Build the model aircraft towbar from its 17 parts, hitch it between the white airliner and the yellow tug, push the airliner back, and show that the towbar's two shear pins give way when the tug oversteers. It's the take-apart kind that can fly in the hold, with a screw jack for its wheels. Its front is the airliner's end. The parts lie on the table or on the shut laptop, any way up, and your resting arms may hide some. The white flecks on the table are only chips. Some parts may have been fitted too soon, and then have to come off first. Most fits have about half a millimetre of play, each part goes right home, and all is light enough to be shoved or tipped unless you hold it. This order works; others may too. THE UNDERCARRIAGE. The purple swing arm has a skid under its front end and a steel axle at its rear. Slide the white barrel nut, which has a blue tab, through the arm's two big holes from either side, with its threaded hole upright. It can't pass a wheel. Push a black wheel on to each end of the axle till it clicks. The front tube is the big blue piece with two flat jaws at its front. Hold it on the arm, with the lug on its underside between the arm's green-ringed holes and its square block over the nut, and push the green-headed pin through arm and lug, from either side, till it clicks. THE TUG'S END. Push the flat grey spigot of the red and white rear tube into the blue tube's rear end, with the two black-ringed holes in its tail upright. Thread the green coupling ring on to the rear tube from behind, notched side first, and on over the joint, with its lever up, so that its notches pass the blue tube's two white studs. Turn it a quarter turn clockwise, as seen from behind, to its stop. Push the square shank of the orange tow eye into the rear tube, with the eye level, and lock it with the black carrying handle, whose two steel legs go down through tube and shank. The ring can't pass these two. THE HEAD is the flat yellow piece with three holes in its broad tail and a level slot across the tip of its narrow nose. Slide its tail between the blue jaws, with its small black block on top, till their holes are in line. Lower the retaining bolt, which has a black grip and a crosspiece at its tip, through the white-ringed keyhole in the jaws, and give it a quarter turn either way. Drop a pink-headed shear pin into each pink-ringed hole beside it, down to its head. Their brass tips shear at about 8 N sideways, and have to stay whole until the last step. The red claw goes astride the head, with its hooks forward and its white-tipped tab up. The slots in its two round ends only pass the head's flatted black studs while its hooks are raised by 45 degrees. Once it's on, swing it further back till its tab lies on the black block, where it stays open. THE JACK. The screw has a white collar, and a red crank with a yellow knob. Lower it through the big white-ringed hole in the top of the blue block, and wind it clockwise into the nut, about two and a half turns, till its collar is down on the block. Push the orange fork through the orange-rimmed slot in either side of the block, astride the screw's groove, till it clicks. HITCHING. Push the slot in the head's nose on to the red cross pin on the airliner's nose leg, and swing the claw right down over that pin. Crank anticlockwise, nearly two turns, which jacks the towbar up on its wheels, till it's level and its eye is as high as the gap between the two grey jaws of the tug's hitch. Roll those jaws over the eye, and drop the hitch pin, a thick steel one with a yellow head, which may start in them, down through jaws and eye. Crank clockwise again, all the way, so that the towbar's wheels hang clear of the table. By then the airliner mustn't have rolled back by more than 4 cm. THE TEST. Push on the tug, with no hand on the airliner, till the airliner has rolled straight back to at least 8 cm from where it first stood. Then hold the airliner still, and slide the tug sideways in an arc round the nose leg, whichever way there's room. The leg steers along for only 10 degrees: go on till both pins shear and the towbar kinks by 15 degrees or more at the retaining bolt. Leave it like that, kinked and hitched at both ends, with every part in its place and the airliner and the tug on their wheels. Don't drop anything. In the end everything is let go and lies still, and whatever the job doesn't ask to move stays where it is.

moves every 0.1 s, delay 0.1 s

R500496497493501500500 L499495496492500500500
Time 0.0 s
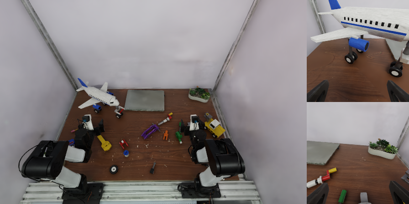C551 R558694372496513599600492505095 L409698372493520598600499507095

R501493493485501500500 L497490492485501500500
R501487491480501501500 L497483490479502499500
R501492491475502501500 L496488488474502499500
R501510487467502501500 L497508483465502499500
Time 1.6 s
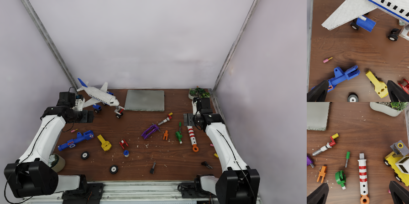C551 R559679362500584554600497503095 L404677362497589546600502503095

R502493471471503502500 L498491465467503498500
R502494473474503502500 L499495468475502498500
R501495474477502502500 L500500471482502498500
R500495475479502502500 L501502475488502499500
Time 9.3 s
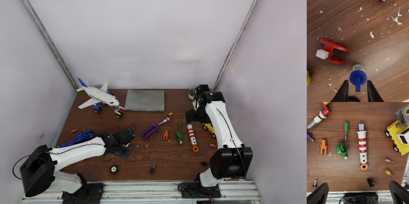C551 R560674353501599515600499500095 L461711326512596524588501453031

L500504500
L501502500498501500470
L501500500499501499470
L501499500500501499489
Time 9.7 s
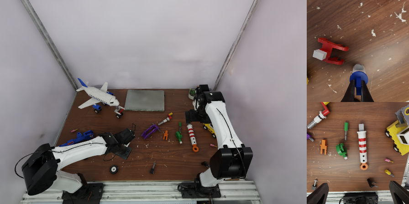C551 R560674353501599515600499500095 L461713325511597522588501452006

L501499501500500499495
L501499501500500499495
L501498501500500499495
hold
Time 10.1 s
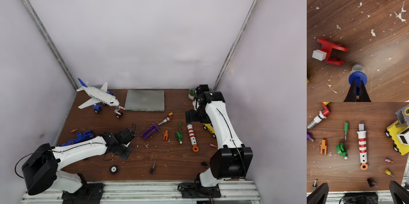C551 R560674353501599515600499500095 L461713325511597521588501452006

hold
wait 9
R493502504500491500500 L500486501502501501495
R486504508499483500500 L500472502503501502495
R481507512499477499500 L508466509511504500495
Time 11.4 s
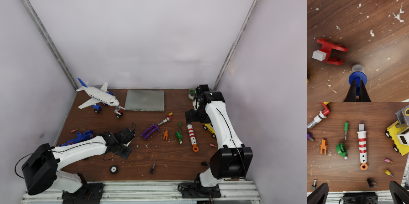C551 R559674353501599515600499502095 L462711326512597521588500452007

R476508514499474500500 L513468513517506499495
R475508513499474500500 L515477514522508500495
R476507512500474500500 L519481517524508500495
R475507512500474500500 L522481519526508499495
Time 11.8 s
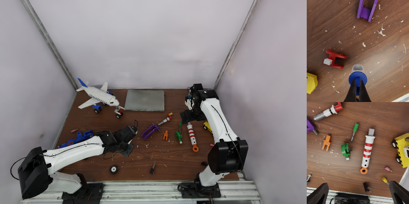C551 R554677357498599513597498525095 L467702329517593533584504446007

R475508511500474500500 L522481518527507498495
R474508511500474501500 L521480515527506497495
R474508510500474501500 L520478513528505496495
R474508509500474501500 L520474512528503495495
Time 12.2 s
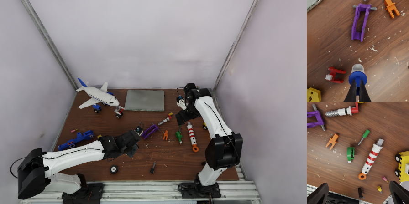C551 R548680360496599511588498547095 L475697332524582551579514440007

R473509508500474501500 L521471510528502494495
R473510507499474501494 L520468508528501493495
R472510507499474501493 L518466505528500492495
R472510506499474501492 L516463502528499491495
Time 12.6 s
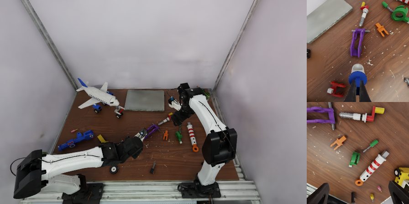C551 R541683362494599509575498567091 L482691333532567567576525440007

R472511505499474502500 L514460500527497489495
R472511504499474502494 L512458497526496488495
R472512503499474502500 L508457494526495486495
R471512503500474502500 L504462487523495487495
